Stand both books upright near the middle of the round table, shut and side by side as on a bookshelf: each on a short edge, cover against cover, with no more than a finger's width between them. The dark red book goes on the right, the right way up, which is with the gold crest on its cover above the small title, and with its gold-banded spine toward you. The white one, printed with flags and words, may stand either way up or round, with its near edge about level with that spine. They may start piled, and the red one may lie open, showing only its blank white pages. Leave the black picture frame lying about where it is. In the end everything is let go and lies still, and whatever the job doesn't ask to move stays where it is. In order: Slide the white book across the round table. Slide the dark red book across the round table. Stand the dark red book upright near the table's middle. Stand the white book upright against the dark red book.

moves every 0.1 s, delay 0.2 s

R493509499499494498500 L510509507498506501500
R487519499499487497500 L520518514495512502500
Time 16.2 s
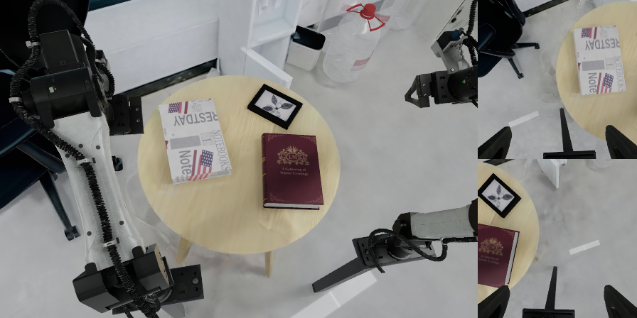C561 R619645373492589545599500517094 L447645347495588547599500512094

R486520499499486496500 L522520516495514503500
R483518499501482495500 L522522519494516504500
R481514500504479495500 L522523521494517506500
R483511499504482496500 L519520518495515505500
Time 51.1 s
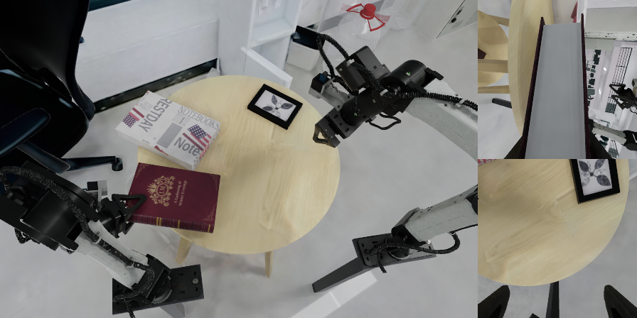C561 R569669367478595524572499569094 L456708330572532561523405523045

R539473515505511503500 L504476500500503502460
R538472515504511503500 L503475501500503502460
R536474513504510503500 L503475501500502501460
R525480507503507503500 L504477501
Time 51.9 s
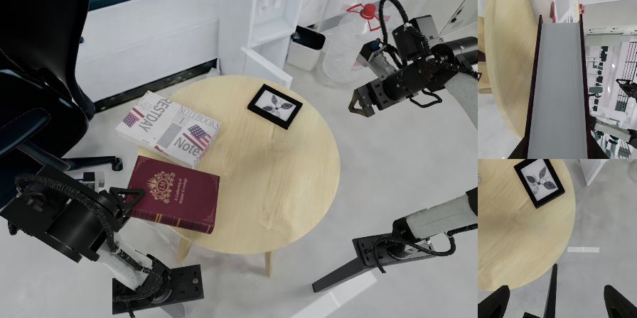C561 R590658378481592533587500550094 L456700330571537560530407521042

R512492504501504501500 L504487502499499496490
R510495503501503501500 L504487502500499496490
R509495503501503500500 L504488502500499496490
R508495503 L502490502500499496490
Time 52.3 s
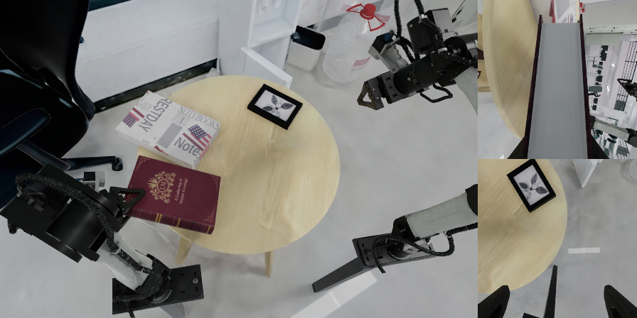C561 R595655381481592536589501545094 L456699330572537559530407522042

R508494504501503500500 L501493502500499497490
R509495504501503501500 L500496502
R507496502 L500498502
R504497501
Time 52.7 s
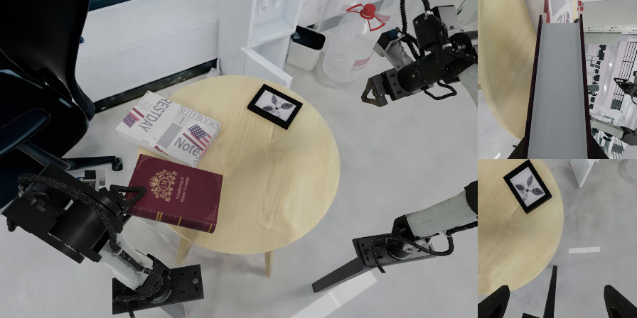C561 R597653382482592536590501543094 L457697330573535558527406523042

R501498500
R501498500
R501498500
R501498500
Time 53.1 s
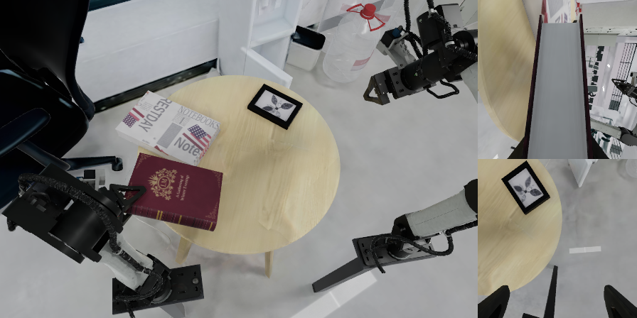C561 R598653382482591536591501542094 L457696331573534559526406522042

R501498500
R501498500
R501498500
R501498500
R501498500
R501498500
R501498500
L509482505501499505490
L517463511501498510490
L529454518501497517490
L536458523499494517490
L533471526497491514490
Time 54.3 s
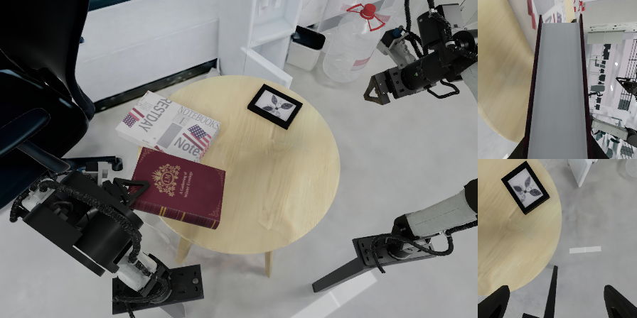C561 R598653382482591536591501542094 L461689332570541558537409519042

L524481529496488512490
L509491530495486510490
L505492535497484513490
L505490539501484518490
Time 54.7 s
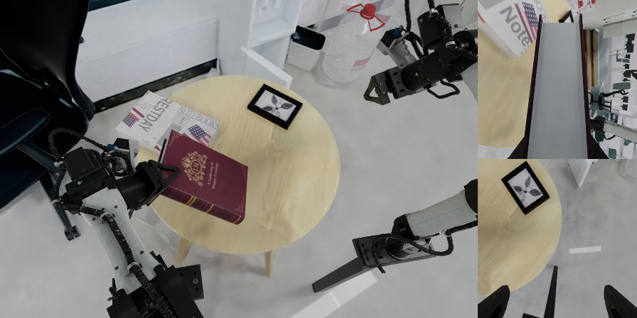C561 R598653382482591536591501542094 L478676335564553556553417517042

L503487539505486519490
L502480544509485521490
L503473551512484523490
L502468552515486521490
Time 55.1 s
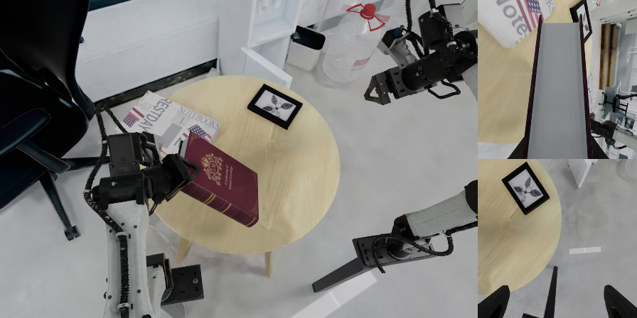C561 R598653382482591537591501542094 L488678336555567550563427527042

L504466556517485521490
L506466558518484522490
L507466554518486519490
L511466556519486519490
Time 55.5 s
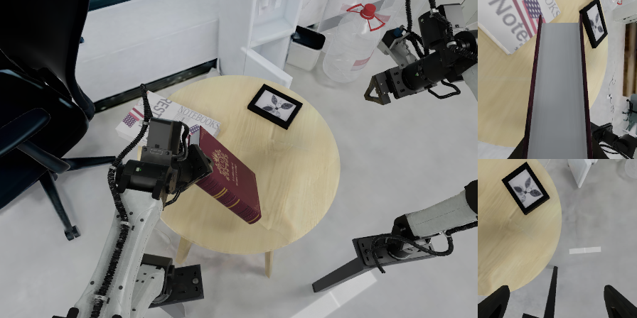C561 R598653382482591537591501542094 L495676341540578549577442528042

L513467556519485520490
L511468552518486517490
L513471550517486518490
L514471550517486520490
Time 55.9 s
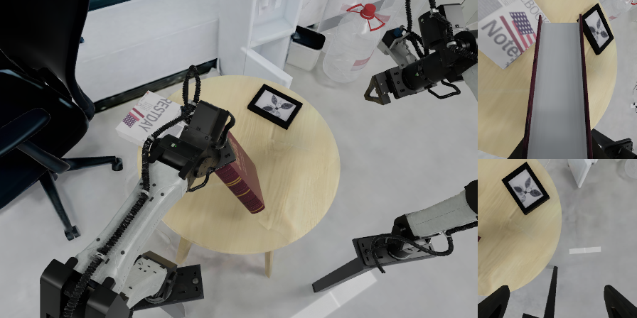C561 R598653382482591537591501542094 L504673348525582551587457526042

L513472546517488517490
L517475546517489517490
L516476546516487519490
L515477544516489516490
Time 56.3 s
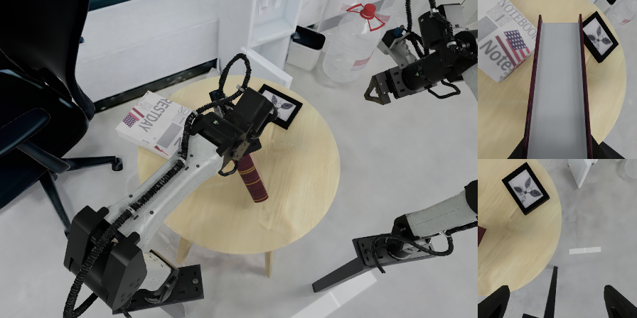C561 R598653382482591537591501542094 L512671354509584554592473527042

L518481543516490517490
L513484539515489518490
L516483540516490518490
L513490537515491516490
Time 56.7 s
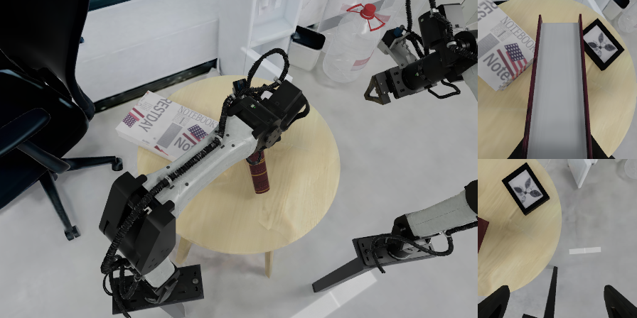C561 R598653382482591537591501542094 L520669361494583556595487529042

L505493532515491514490
L502494530515492512490
L502493528515493510490
L503491527515494508490
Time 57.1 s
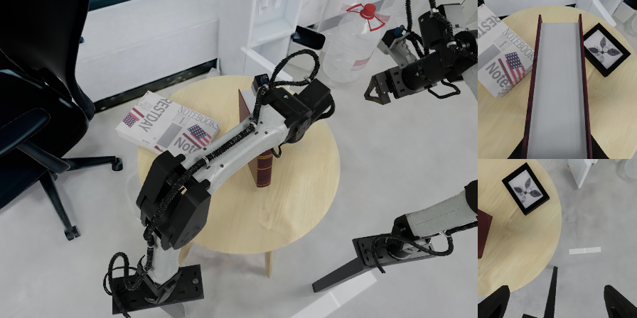C561 R598653382482591537591501542094 L526671365482581556595499531042

L504491528515494507490
L504492528515494507490
L504493528514494508490
L504494526514495508490
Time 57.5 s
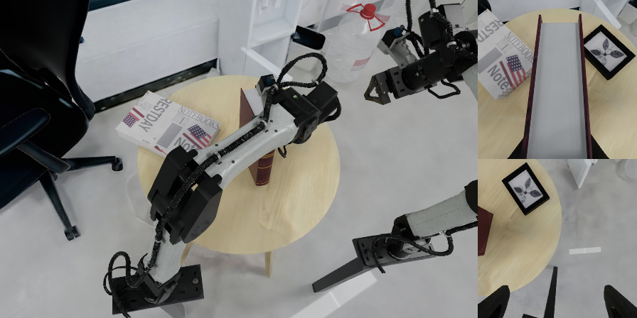C561 R598653382482591537591501542094 L528672367478579557595503532042

L502494525514495507490
L499493523513495506490
L498493523513495505490
L498493523513496505490
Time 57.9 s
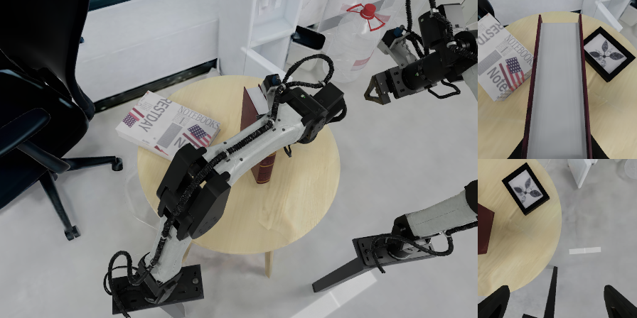C561 R598653382482591537591501542094 L529673368476578558594505532042

L497493523513496505490
L498493523513496505490
L497493521512496505490
L497492519511496503490
